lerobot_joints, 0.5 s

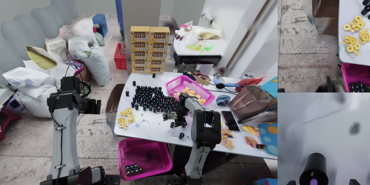R joints -4 114 82 -59 -12 -102, 361 -220 45, -1 20 -98, 99 13 1, 63. L joints 14 76 99 -83 7 12, 276 276 318, 50 1 -87, 0 -100 0, 92. Camera -96 19 846, 68 2 -74, 3 -100 0
{"right_j1.pos": -4.0, "right_j2.pos": 114.1, "right_j3.pos": 81.7, "right_j4.pos": -59.3, "right_j5.pos": -11.6, "right_j6.pos": -101.7, "right_grip.pos": 68, "left_j1.pos": 13.9, "left_j2.pos": 76.3, "left_j3.pos": 98.8, "left_j4.pos": -83.2, "left_j5.pos": 6.7, "left_j6.pos": 12.0, "left_grip.pos": 100}

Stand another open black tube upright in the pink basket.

{"right_j1.pos": -3.5, "right_j2.pos": 113.9, "right_j3.pos": 80.2, "right_j4.pos": -59.4, "right_j5.pos": -11.8, "right_j6.pos": -101.3, "right_grip.pos": 68, "left_j1.pos": 13.9, "left_j2.pos": 76.3, "left_j3.pos": 98.8, "left_j4.pos": -83.2, "left_j5.pos": 6.7, "left_j6.pos": 12.0, "left_grip.pos": 100}
